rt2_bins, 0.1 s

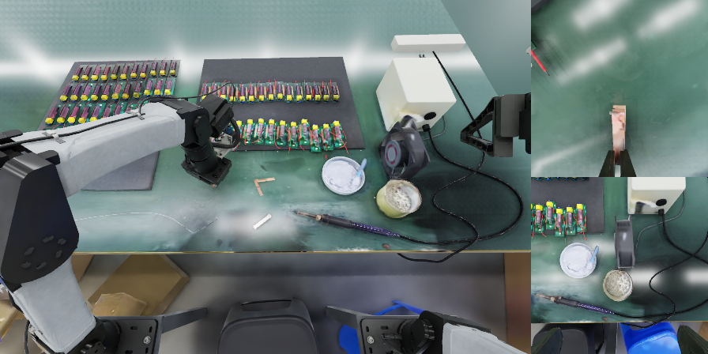R 279 -352 304, 46 0 -89, -1 -100 0, 92. L 352 119 22, -1 0 -100, -47 -88 0, 6. Camera 85 -27 573, 44 2 -90, 0 -100 -2

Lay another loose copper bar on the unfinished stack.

0 128 128 128 128 128 128 0 128 128 128 128 128 128 195
